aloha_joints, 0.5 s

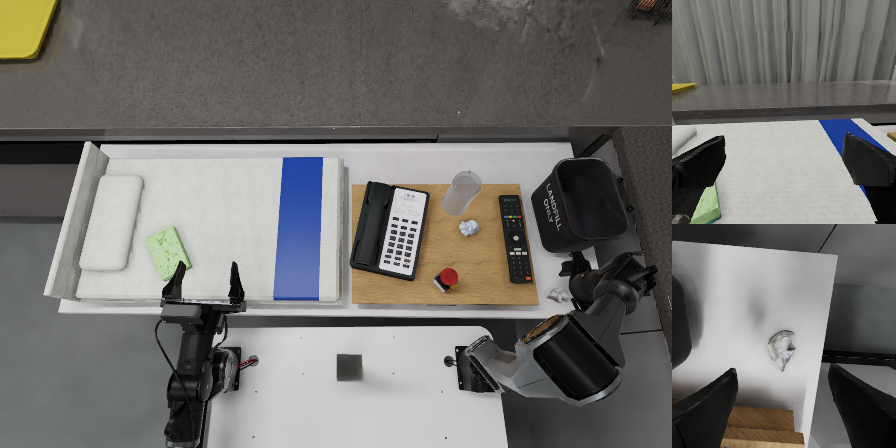R joints -54 83 -46 -2 50 33, 144 -502 68, 3 -11 -99, -100 -9 -2, 77. L joints -3 -2 4 -2 1 3, 190 280 192, 100 -4 3, -3 -100 -4, 99. Camera 13 -9 933, 34 3 -94, -1 -100 -4
[-0.050, -0.026, 0.069, -0.042, 0.024, 0.045, 1.00, -0.941, 1.454, -0.808, -0.038, 0.876, 0.584, 0.78]

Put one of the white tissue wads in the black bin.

[-0.050, -0.026, 0.069, -0.042, 0.024, 0.045, 1.00, -0.942, 1.467, -0.808, -0.049, 0.889, 0.587, 0.79]
